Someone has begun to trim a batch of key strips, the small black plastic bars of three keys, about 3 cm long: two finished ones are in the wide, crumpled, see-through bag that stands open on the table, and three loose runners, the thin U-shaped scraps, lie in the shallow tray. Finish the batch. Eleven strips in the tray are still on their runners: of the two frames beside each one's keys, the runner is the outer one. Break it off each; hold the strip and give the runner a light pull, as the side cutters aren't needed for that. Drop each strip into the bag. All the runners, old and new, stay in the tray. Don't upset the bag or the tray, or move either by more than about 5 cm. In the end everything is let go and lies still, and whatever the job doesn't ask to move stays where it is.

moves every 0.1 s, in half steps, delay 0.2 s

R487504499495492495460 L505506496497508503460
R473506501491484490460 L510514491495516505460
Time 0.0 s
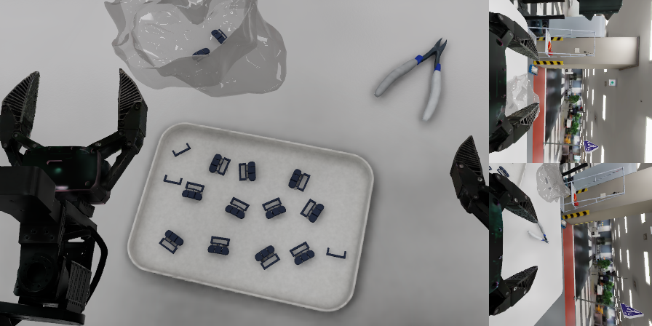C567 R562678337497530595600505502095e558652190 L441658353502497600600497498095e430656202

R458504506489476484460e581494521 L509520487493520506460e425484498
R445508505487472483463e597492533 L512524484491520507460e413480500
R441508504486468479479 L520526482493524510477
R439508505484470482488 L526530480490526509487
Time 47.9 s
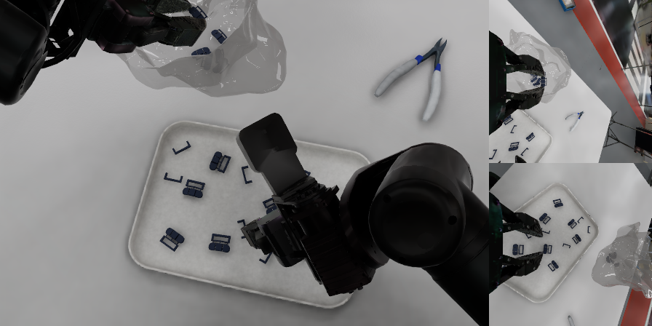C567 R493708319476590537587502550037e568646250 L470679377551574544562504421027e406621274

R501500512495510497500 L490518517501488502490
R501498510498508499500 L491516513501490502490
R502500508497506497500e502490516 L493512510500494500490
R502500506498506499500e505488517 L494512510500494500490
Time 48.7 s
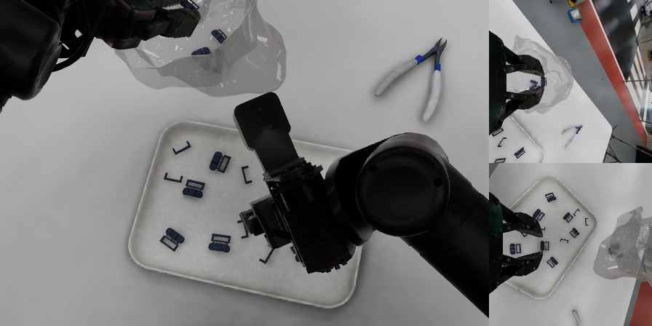C567 R493708322484592534591501541037e566643256 L467683384544574551572505431027e411623275

Re507492509
Re507492510
R505500503
hold
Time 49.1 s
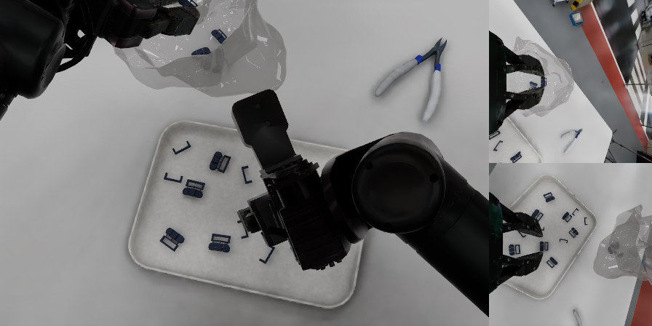C567 R493708323485593534592501539037e566642257 L466684385542574552574506433027e412623275

hold
hold
R500512500 L500500500500500500514
R502522501 L500498500500500500510
R504526501 L504488491500508500508
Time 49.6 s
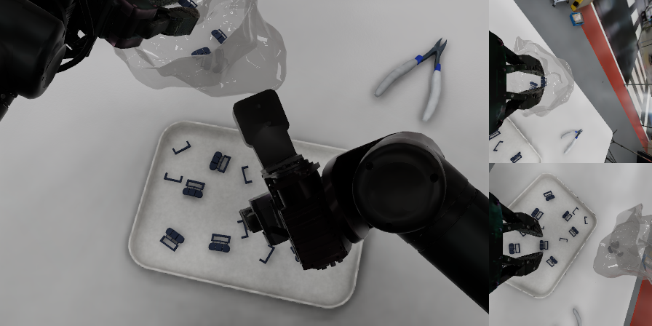C567 R493709323485593535592501539037e567642257 L466684385542574552574506433028e412623275

R504524499 L509478481499516498500
R504520499 L510472470500522500500
R503516497e507492510 L512472461500524500500
R504510499498502499479e510490512 L514474453500526500500
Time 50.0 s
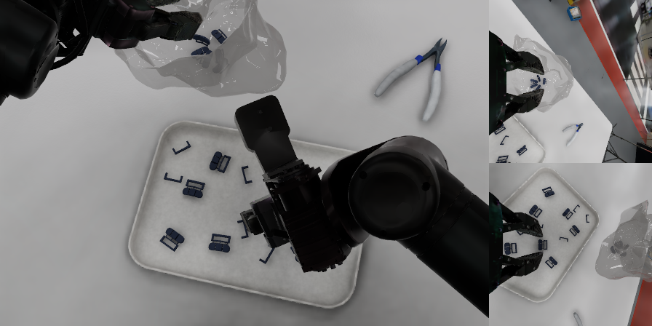C567 R494713323484592535592501539037e567642257 L467682382546574548569505427036e409622275

R504506501499500498479 L514476446499526498500
R502504501499500498484 L513484442499526498500
R501504498499500498490 L512492439499526498500
R501490498500500500490 L509506435498526499500
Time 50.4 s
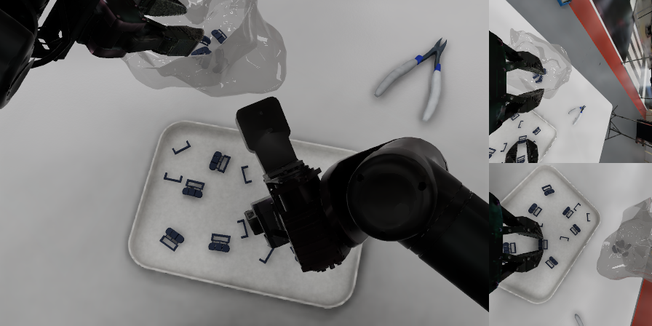C567 R494714323485593535592501539027e568641258 L470677372555574539554504416036e402619272

R501476498500500500490 L507514436498528499500
R500476500502490501490 L503520437500528500500
R497482503504478505490e530478517 L501524437500526500500
R497486505506470507490e539472520 L501528437498526499500
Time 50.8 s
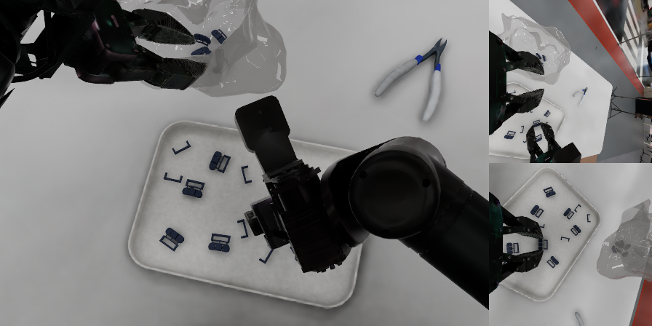C567 R494712322484593534591501540027e569640259 L472677360563573527537503407036e396618268

R497484505510468506490 L499530438498526499500
R494486502510466506490 L496534441498526501500
R492488500508464508490 L494536441498526501500
R492488500508464506490 L496538443498526499500
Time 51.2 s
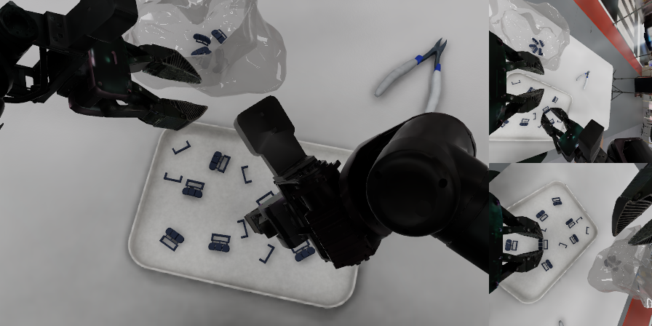C567 R492709323474590533583503556027e574636262 L473681349567572516521502402036e392619264

R490490501510466506490 L495540443498526499500
R487490499510466507490 L497544445496526499500
R491492496508466506490 L500544448496524499500
R496496499505480503490 L504528470498514501500
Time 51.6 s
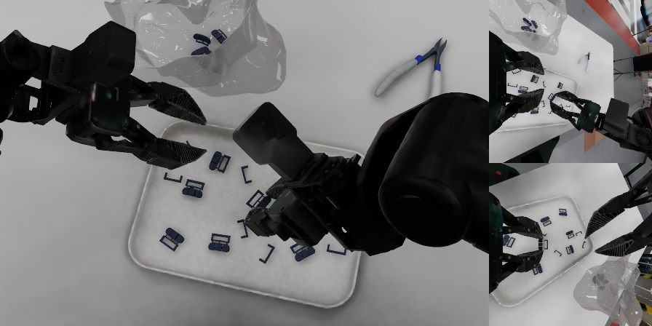C567 R489707322458586529562504578027e581630265 L473689337570572500499502400036e391620261

R496496501505482503490 L507524473498514501500
R491496498505478505490 L511524472499518498500
R494494502505480505490 L511528472499516498500e517520501
R496496501502488501490 L503518482498508501500
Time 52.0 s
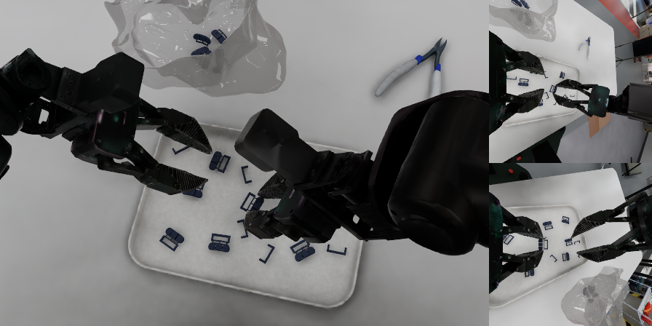C567 R487706322450583524547503588027e585625266 L474694330569572491486501401036e393622261

R499498502502490501490 L507512490498506499500
R496498501503488503490 L508512492500508500500
R500500500502490501490 L510514491500508500500
R501500502502492501490 L508512492500508500500
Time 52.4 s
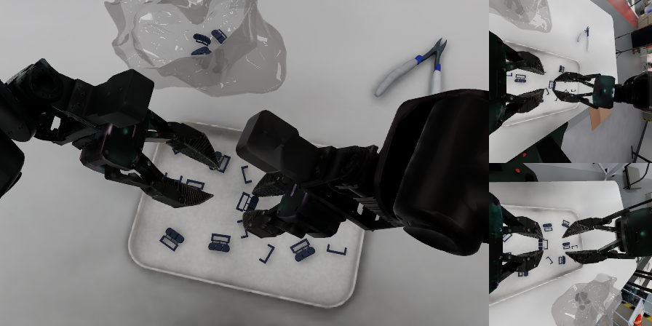C567 R486705322446582521539502592027e586623268 L475698327569571486480500402036e395625262

R499498502502492501490 L508510492500508500500
R499498502502492501490 L507510490498506501500
R497498503502492501490 L506510492498506501500
L505508495
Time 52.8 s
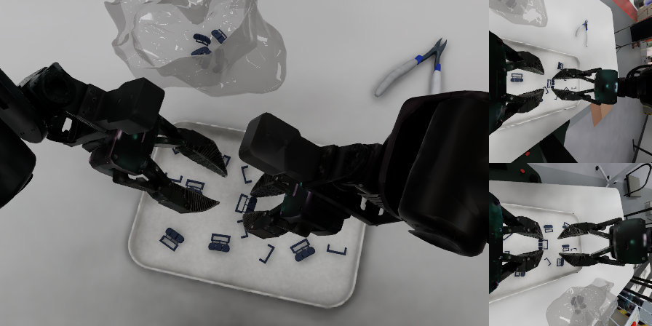C567 R485705321443580518531501595027e587622268 L477701325568571482474500403036e398626263

L501504498
hold
hold
hold
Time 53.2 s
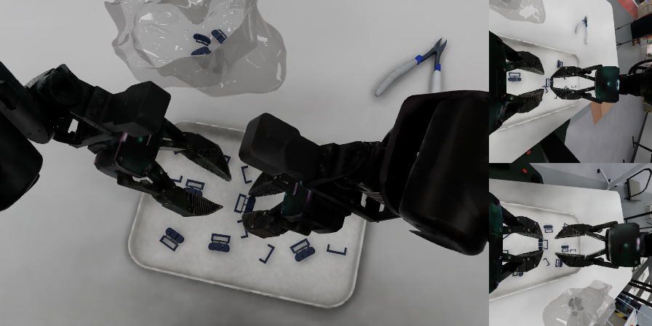C567 R485705321443580517529501596027e587621268 L478702324568571480473500404036e399627264

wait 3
L507506496
L514514492
L520516490
L518516491
L513510494
L509506495
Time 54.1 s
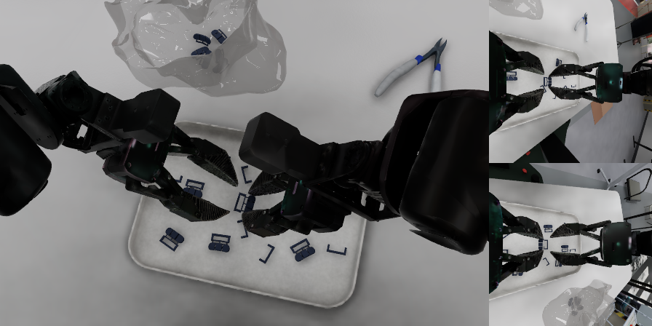C567 R485705321443580517529500596027e587621268 L481704323567571480472500404036e400627264

L506502498500500500477
L505502496499502498477
L503502497499500498482
L501500498500500500490
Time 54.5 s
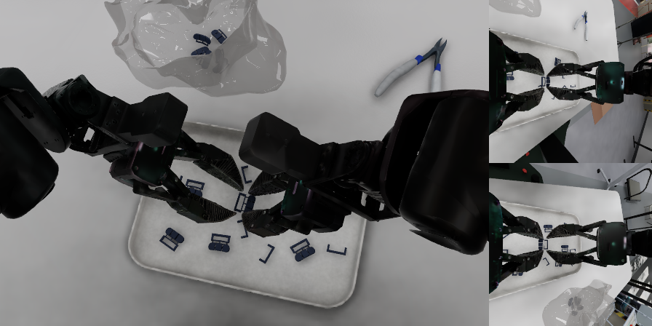C567 R485705321443580517529500596027e587621268 L482705322567571480472500404028e401628264

L498500501500500500490
L492498502500500500490
L485496504
L479494506
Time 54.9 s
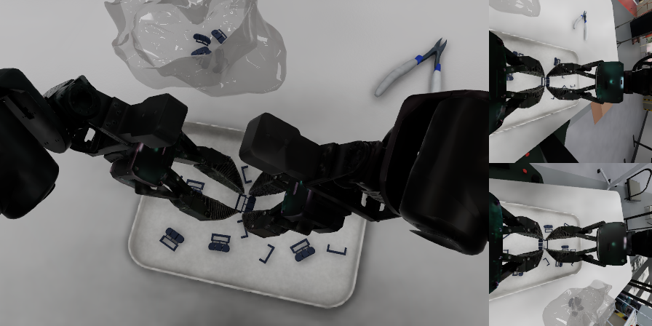C567 R485705321443580517529501596027e587621268 L482705322568571480471500404024e401628264

R502490506502504501490 L475514513
R501480510503508503490 L474532518
R494472508504510505490 L488540510
R493474506504510505490 L495542504
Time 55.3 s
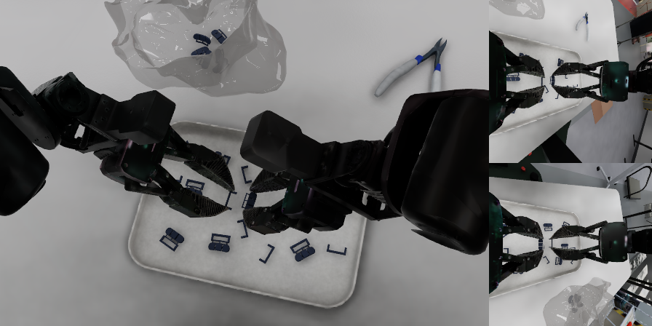C567 R486704323443580519531499595027e587621268 L478706324568571480471500404024e402628264

R489472513502512508490 L498524501500500500514
R488470524504514507490 L500508500498498501514
R486466533506514507490 L501496502500488500511
R482464532505512509490 L501492504499478502505
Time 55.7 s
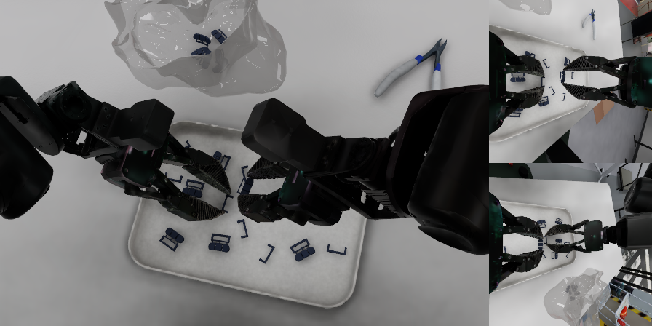C567 R485699325442577526538498592027e589622267 L477712325567571480471500404025e406630266

R483466534505514509490 L498490499497470503500
R484470538504516507490 L502486499499466502500
R483472536504514507490 L497488497499466502500
R484472538504514507490 L497488497499466502500
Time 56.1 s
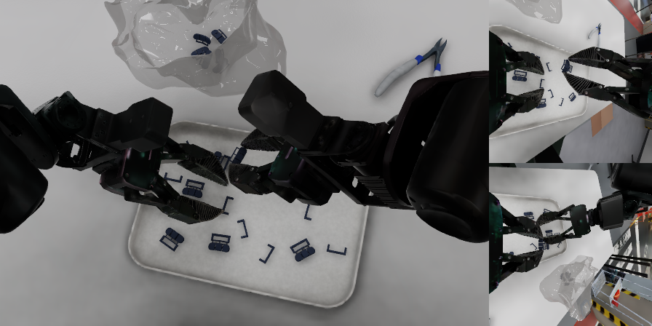C567 R483692333441573536548496588027e588623267 L477712326568572489486499401036e400629261

R484474538504514507490 L495490497499464502500
R482472538505514509490e477520498 L496490499497464503500
R482474540505514509490e474522497 L494492500497464503500
R484478540504516507490 L492492502499466502500e488512466
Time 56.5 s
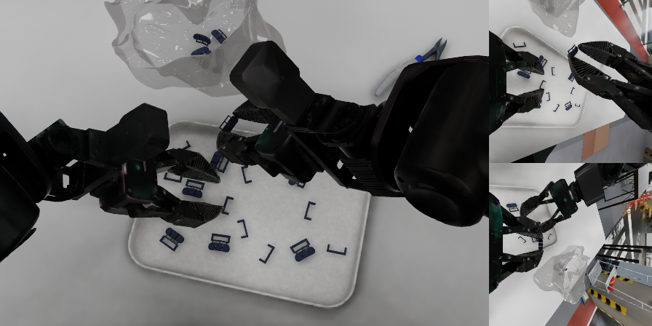C567 R480686342443569544558495582027e584624268 L476710327567574507513498401036e392628254

R484478540504516507490 L491494498499466502500e493516467
R482478538505514509490 L492492500499464502500
R481482543505514509490 L492494500497464503500
R481484545504514507490 L490496503497464503500
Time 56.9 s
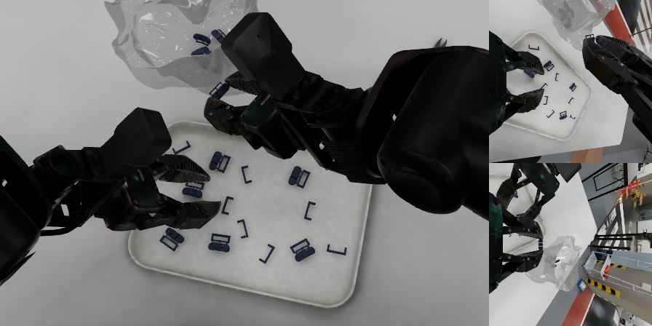C567 R477681352445563555568495573027e579628268 L473709327559576525542497409036e389630247

R481486545504516507490 L494494502499464502500
R483486544506516507490 L492494502499464502500
R483492544504514507490 L494496502496464501500
R481498545504514507490 L492498502496464501500
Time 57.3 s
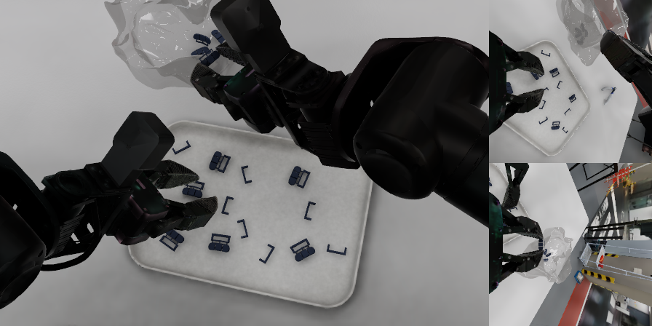C567 R474677362449558563576496565027e572629269 L470709328548579539565498424036e391635242

R484500548506516507490 L492496502499464502500
R481502545505514509490 L490498503499464502500
R488504524502508506490 L498498501498480499500
R493510521501508504490 L496498501498482499500
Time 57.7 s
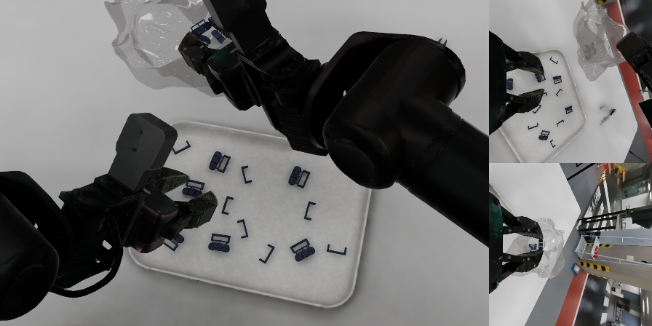C567 R472676371453554570582496557027e565631270 L468708329535580548581499442036e397641237

R493512527503510503490 L490498503499476502500
R492514523501508504490 L498500499498478501500
R493508510 L498500501500488500500
R494506510501504504490 L496500501500490500500
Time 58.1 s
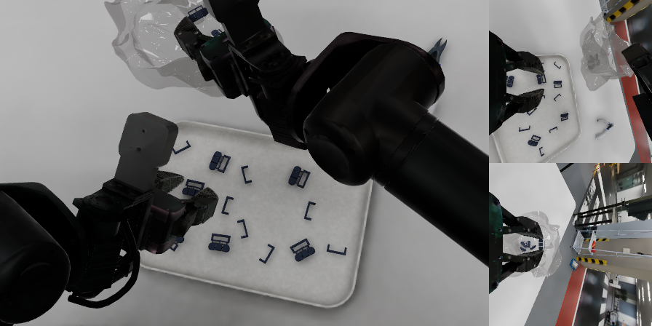C567 R471677377457550575586498551027e560631271 L467708330526581552590499457036e404647234

R494504514503506503490e493490510 L494498502498488501500
R495510512e493488512 L499500498498488501500
R497508511502502499490 L496500501500488500500
R495506512502504501490 L498502499498488501500
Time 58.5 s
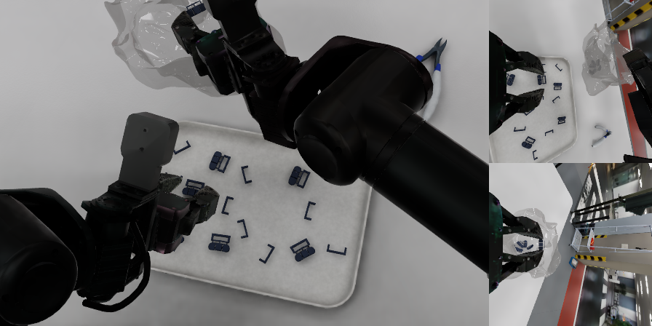C567 R470679380459549577588500547027e557631272 L466708330521582554594499465036e409650232

R490506509501504504490 L496500499498488501500
R493508506 L498500499500492500500
R496504501e498492507 L498502499e496498499
Re502492506 Le493496504
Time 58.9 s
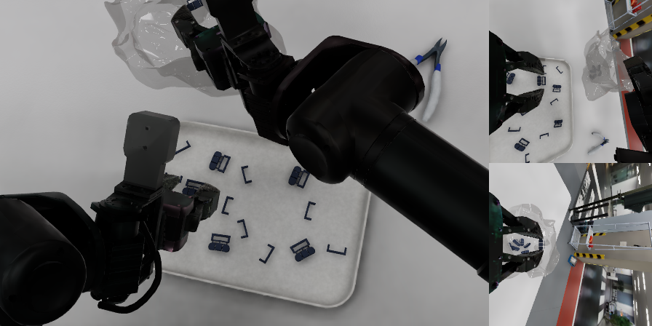C567 R470680383461547579589500545027e554630272 L466708330515582555596500473036e414652231

hold
hold
hold
R498500499500500500514 L498512499
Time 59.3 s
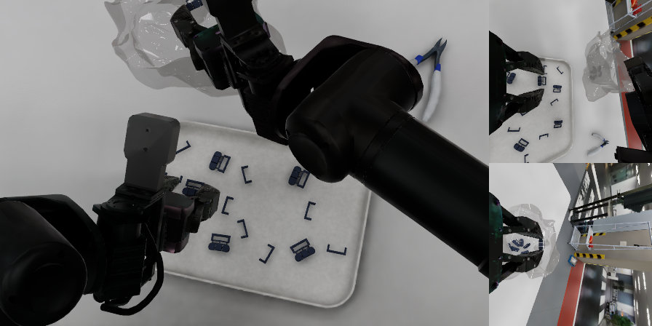C567 R469680384460547579589501545027e554629273 L466708330514582556597500475036e413652230

R498498499500500500511 L496524499
R495492489499492498508 L496528495498502501500
R490486480499484496500 L498526494
R494482472499478496500 L499518496
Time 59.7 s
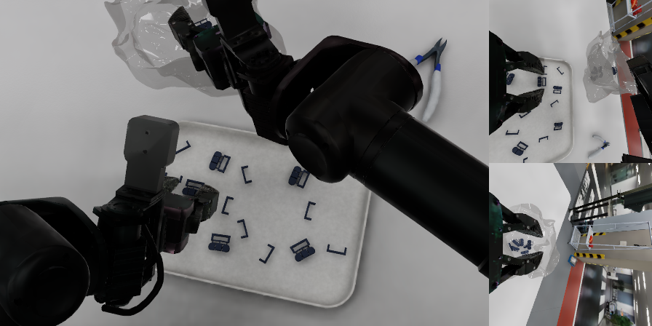C567 R469680383460548578589500546036e555629273 L465711330515582556597500475036e413652230

R494482464498474494500 L501514496
R498486457498472492500e551474511 L501510498500502500480
R497486453498472494500e551472511 L499506498500502500480
R505492451500472492500 L499504498500500500484
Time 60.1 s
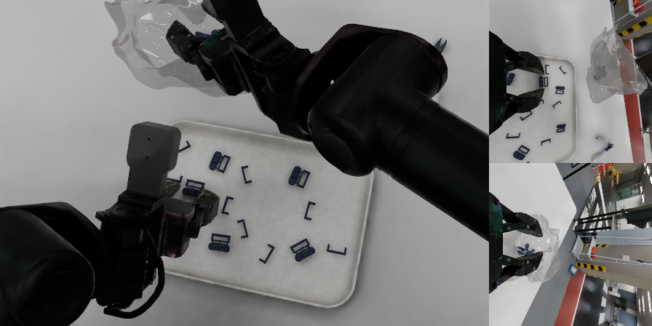C567 R468677376449550570580499560037e562626274 L465714330515582555597500474034e412652230

R506498448498470492500 L501504496498500501490
R507502450498470494500 L501490496498500501490
R510506454498472494500 L501476496498500501490
R512512453498472492500 L501474504503512497490
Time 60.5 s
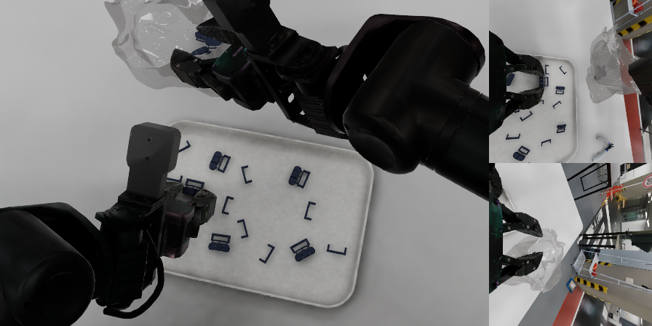C567 R468676367439554558568497574037e571622276 L465714330515582556597500474027e412652230

R512512455498472492500 L502482508507522494490
R515516456498472492500 L493490504507530496490
R515520458498472494500 L500490500507536494490
R516524460498472494500 L496490501507536496490
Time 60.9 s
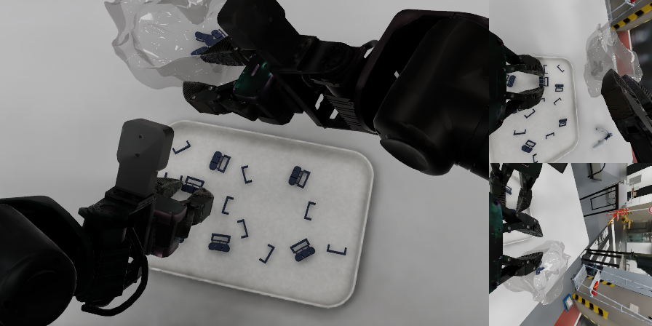C567 R470679356430558541548496588037e578618275 L466711330524581554593498463027e405648231

R516528462498472492500 L498492501507536496490
R517530464498472492500 L498492501509536495490
R517530464498474492500e503502497 L496494499509536495490
R517534466498474492500e499504498 L495496497507536496490
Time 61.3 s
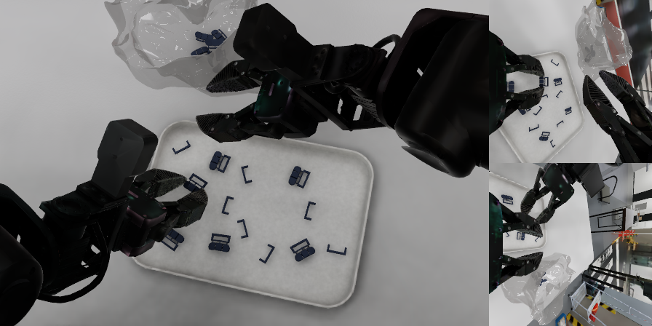C567 R472683348426561526530496595037e581616275 L466709329540577550581496442027e394640234

R513532465496472495500 L494496500505536495490
R509536466498472492500 L494494502507536494490
R503536468498474492500 L492494502507536496490
R499522482499484496500 L494498500504520499490
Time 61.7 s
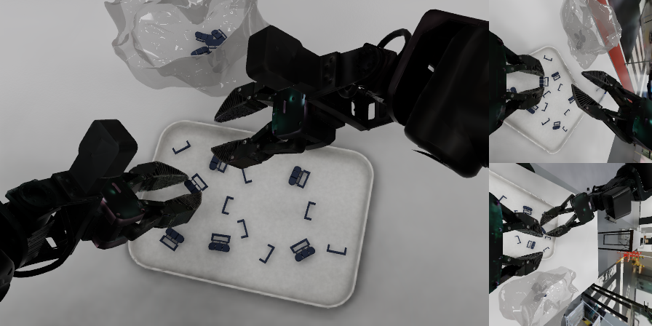C567 R476691339425566507507497600037e580616276 L466707329558571539559496420027e386632237

R499520488499486496500 L495498504503516497490
R495522483499482496500 L500496500505524495490
R493524483499484496500 L493498504505522496490
R496514493499492498500 L497498505504510499490
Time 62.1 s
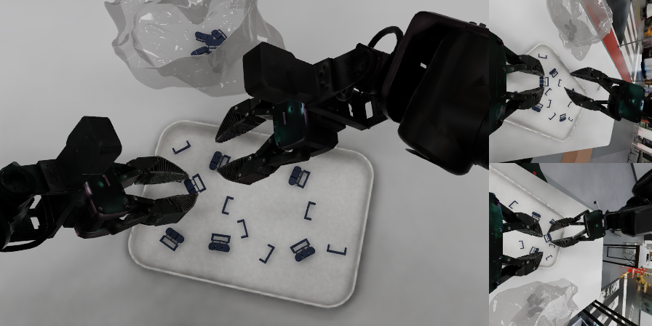C567 R476695335427568497495498600037e576616277 L466706328566568531545497411027e385629239

R495512495499492498500 L499498504502508499490
R492512494499490498500 L502496499501512498490
R490512494499492498500 L501496502503512497490
R492512494499492498500 L501498502503510497490
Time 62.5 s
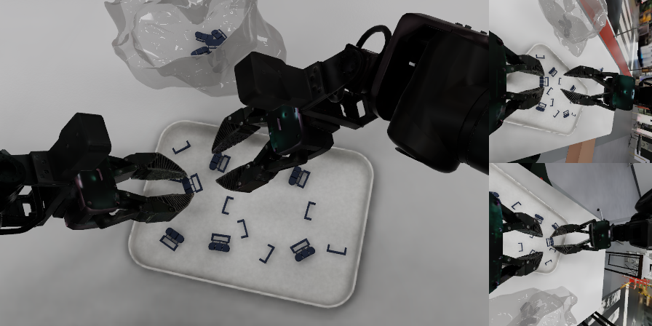C567 R475699332429569491486499599037e572617278 L465706329570567525535498406027e385629241

R492512494499490498500 L501498502501510498490
R492512494499492498500 L501498502502512499490
R495510495499494498500 L501496502502508499490
R497506497 L502498501
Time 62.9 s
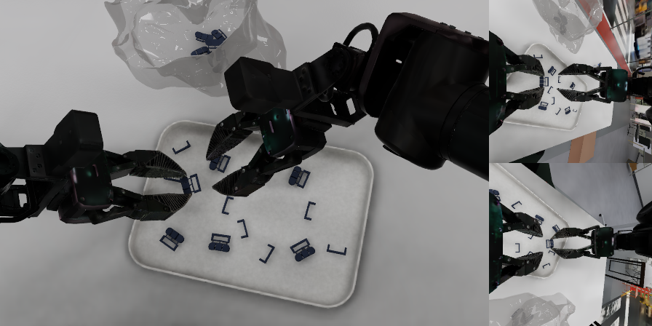C567 R473701331431570485478499598037e567618279 L465705329574565519526499403027e386629243

hold
hold
hold
hold
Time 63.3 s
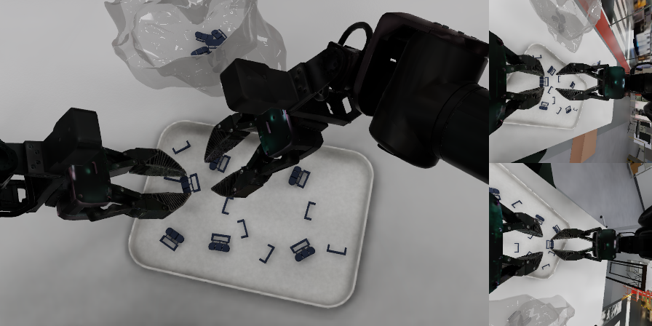C567 R473702331431571484477500597037e564618279 L465705329574565518524500403027e386629243

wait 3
R491504498
R482510497
R478512496
R482510497
R487506497
R491504498
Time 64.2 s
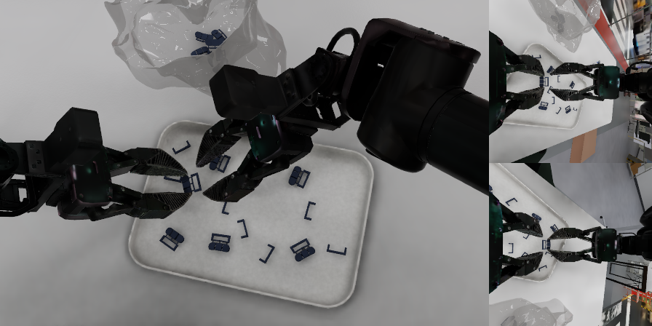C567 R469704330431571483476500597037e562619279 L465705329574565518523500403027e386629244

R496502499500502500477
R498502501500502500477
R498500501500500500482
R500500500500500500491
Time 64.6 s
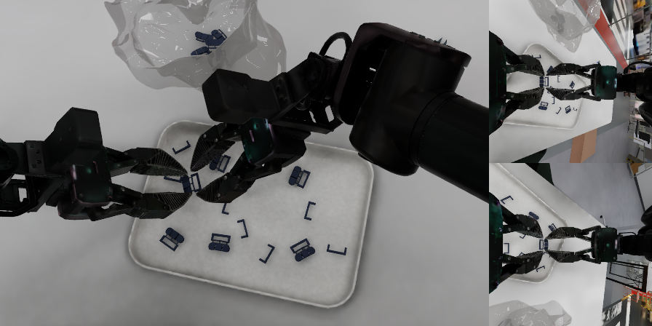C567 R468705329431571484477500597032e561620279 L465705329574565518523500403027e386629244

R504498501500500500491
R509496504500500500491
R516496506
R522494506
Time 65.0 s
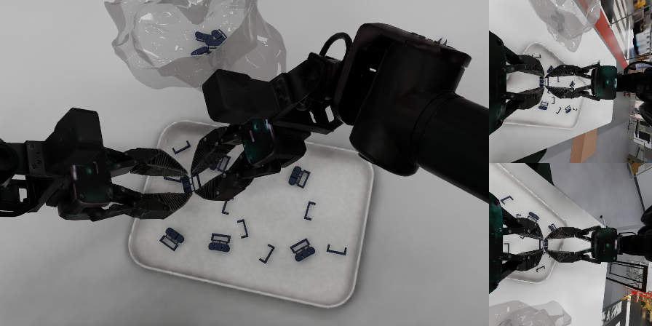C567 R468705329431571484476500597024e561620279 L465705329574565518523500403027e386629244

R535498499 L495490505501496502490
R543504490 L496478509501492502490
R547520481 L503470510500492500490
R549536476 L502472508501492502490
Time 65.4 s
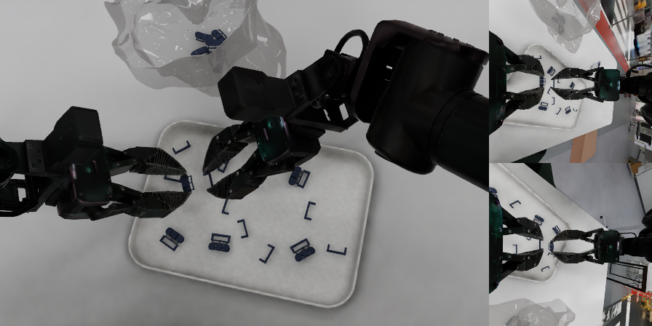C567 R472704329431571483476500597024e564619279 L465704329574565518524500403027e386629243

R534542482 L502468520501490502490
R516540491 L504460530501490502490
R504520499500500500514 L504456536501490502490
R502506499498500501514 L506454538501488502490
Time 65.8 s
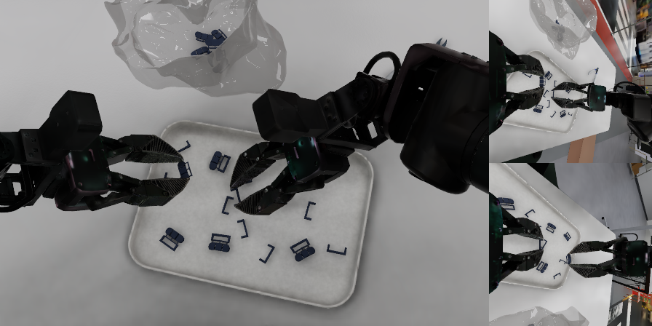C567 R481710326431571484476500597024e571621276 L465698333571567524532500405027e384627243

R501490502497512497511 L507458540501488502490
R502484501496522493505 L509458541501490502490
R507474490498528492500e562492483 L506460542501488502490
R513472486498532492500e564494476 L506460544502488501490
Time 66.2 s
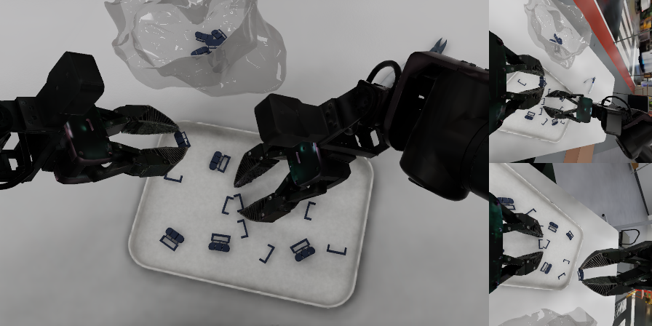C567 R481713326432572485481502598035e571622275 L465691339567568529539500408027e385626246

R514474477496534493500 L506464544502490501490
R514478477495534491500 L509466545501490502490
R518482474493534491500 L505468548501488502490
R518484476495534491500 L505466548501488502490
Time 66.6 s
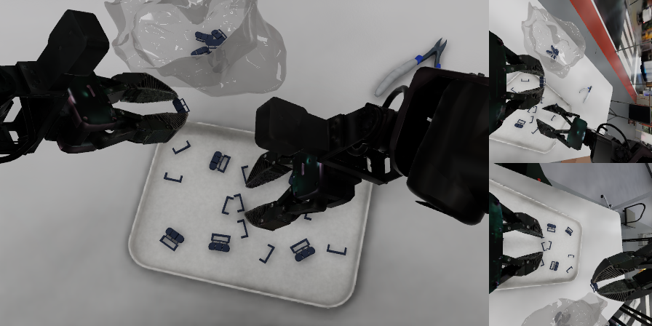C567 R485708323436577502508505600037e583620271 L465684349563570535548501412027e388625252

R521488478495534491500 L503474549501488502490
R518488476495534491500 L506478552501488502490
R521490478495534491500 L504484551499488502490
R518490476495534491500 L504484551501488502490
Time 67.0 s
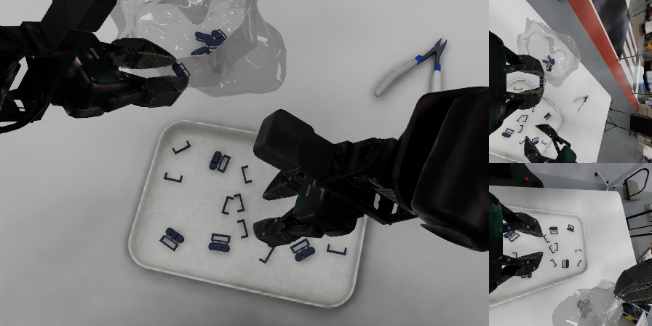C567 R490707319445582515535507594037e589622267 L466679358558571540555502417027e393625259

R521492478493534491500e493542467 L502494553501488504490
R519492478493534491500e485548463 L504504551499488504490
R517494479494536493500 L504508551499488502490
R516496477496536493500 L504508551499488502490
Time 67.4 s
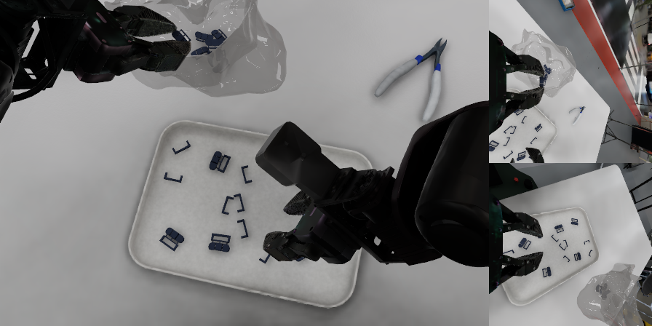C567 R495706314457587524558506581037e589628261 L466677369552572545562504422027e399625266

R519502478495532491500 L500516544499488504490
R513504480494526493500 L501520533501490502490
R511504487496522495500 L500522523499492502490
R507502494498512499500 L501514512
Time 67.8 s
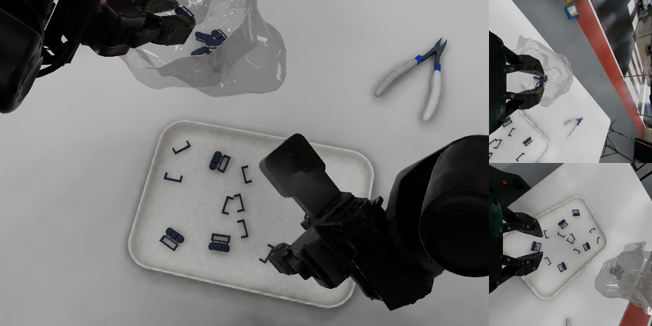C567 R500705310471590531576503564037e585636255 L466679379547573549569505428027e407624271

R503504495498510499500 L503508510
R504506499499512498500 L499512513500496500490
R500508494498512499500 L501512512e518508503
R505506495497512497500 L501508512500496500490
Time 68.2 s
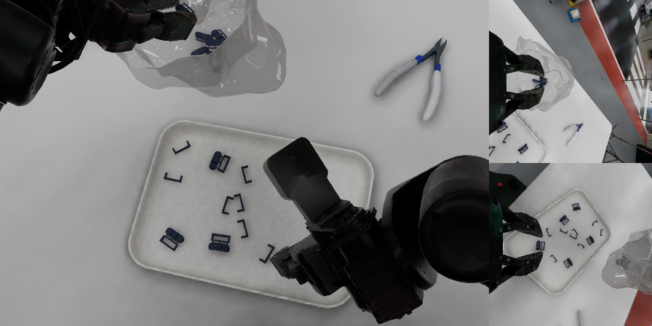C567 R501706309476592532582502557037e584639252 L466682382544574550571505430027e410624273

R503506497497510497500 L503510510
R503508497498510499500 L501510510501496502490
R502506499499508498500 L501508510
L503504503
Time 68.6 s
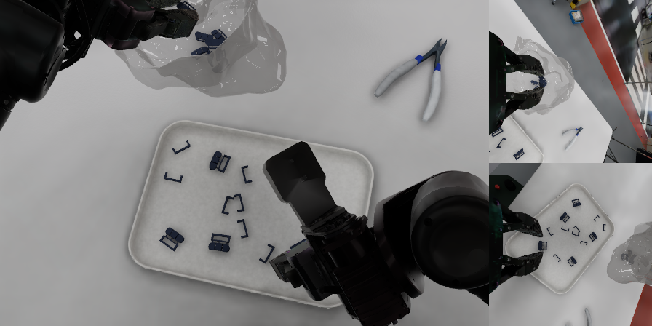C567 R502708308481593533587501549037e582641250 L466684384543574552573506432027e413625274

hold
hold
hold
R502512499 L502498499500500500514
